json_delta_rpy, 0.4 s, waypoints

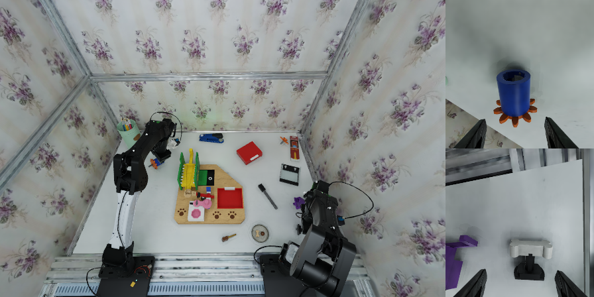R 145 -424 59, -1 -21 -98, -98 18 -3, 72. L 489 275 78, 7 35 -93, -70 -65 -30, 61. Camera -127 -60 887, 64 -1 -77, -1 -100 0

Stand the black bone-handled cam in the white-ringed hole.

{"right": {"position": {"x": -13.8, "y": -3.1, "z": -11.9}, "rotation": {"roll": -0.5, "pitch": 2.1, "yaw": -0.7}}, "left": {"position": {"x": -0.2, "y": 0.2, "z": 0.3}, "rotation": {"roll": 0.0, "pitch": -0.1, "yaw": 0.3}, "grip": 0.70}}
